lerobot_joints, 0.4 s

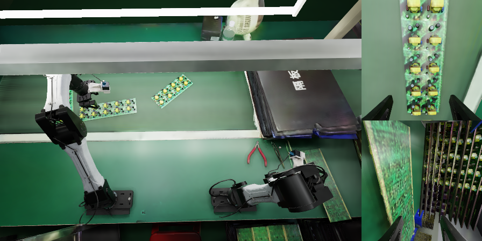R joints -75 96 10 69 8 -88, 72 -621 75, 12 -95 -28, 4 -28 96, 51. L joints 16 138 133 -88 10 97, 447 367 96, 1 -17 -99, -99 -16 2, 77. Camera 0 -38 859, 40 -1 -92, -2 -100 0
{"right_j1.pos": -75.0, "right_j2.pos": 96.0, "right_j3.pos": 10.1, "right_j4.pos": 69.4, "right_j5.pos": 7.6, "right_j6.pos": -88.4, "right_grip.pos": 54, "left_j1.pos": 16.0, "left_j2.pos": 138.3, "left_j3.pos": 133.5, "left_j4.pos": -87.6, "left_j5.pos": 9.8, "left_j6.pos": 96.8, "left_grip.pos": 82}

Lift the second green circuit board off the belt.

{"right_j1.pos": -73.3, "right_j2.pos": 77.3, "right_j3.pos": 12.1, "right_j4.pos": 40.8, "right_j5.pos": 9.1, "right_j6.pos": -86.5, "right_grip.pos": 55, "left_j1.pos": 15.5, "left_j2.pos": 135.0, "left_j3.pos": 120.2, "left_j4.pos": -77.2, "left_j5.pos": 10.1, "left_j6.pos": 96.2, "left_grip.pos": 83}
